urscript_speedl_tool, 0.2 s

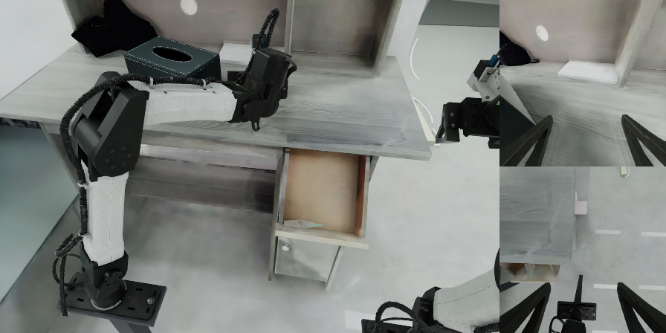R 397 372 454, 4 89 46, 99 2 -13, 90. L 14 400 734, -9 22 97, 100 1 9, 94. Camera 793, 0 70 72, 100 0 0

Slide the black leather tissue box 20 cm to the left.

speedl(in_tool([-0.089, -0.110, 0.001, 0.18, 0.01, -0.05]), a=5) # right
rq_move(30) # right
speedl(in_tool([-0.005, -0.045, 0.050, -0.01, 0.00, 0.01]), a=5) # left
rq_move(0) # left
